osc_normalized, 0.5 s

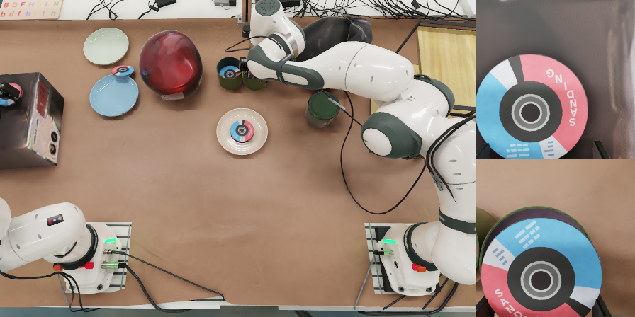R 634 -41 93, 10 1 -100, 8 -100 0, 86. L 465 838 177, 1 0 -100, 5 -100 0, 88. Camera -37 23 1038, 32 1 -95, 0 -100 -2

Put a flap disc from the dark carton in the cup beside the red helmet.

[-0.002, -0.002, -0.003, 0.000, 0.000, 0.000, -1.00, 0.003, 0.000, -0.003, 0.000, 0.000, 0.000, -1.00]
